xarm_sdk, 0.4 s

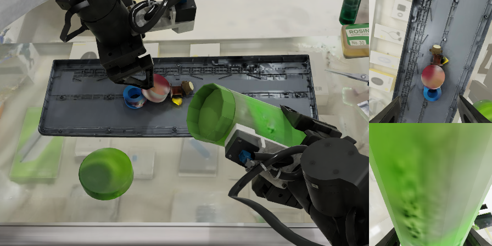R 280 -88 88, 87 37 -34, 49 -50 71, 72. L 413 104 88, 10 -27 -96, -97 -26 -3, 72. Camera -110 -21 694, 56 7 -82, 3 -100 -7
right.set_servo_cartesian([279.7, -87.9, 88.5, 115.3, -38.4, 97.0])
right.set_gripper_position(668)
left.set_servo_cartesian([413.1, 103.9, 88.0, -178.1, -16.5, -75.5])
left.set_gripper_position(663)

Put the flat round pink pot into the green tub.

right.set_servo_cartesian([280.7, -86.8, 90.7, 114.9, -38.4, 97.1])
right.set_gripper_position(568)
left.set_servo_cartesian([413.2, 94.2, 48.7, -180.5, -14.3, -74.8])
left.set_gripper_position(653)
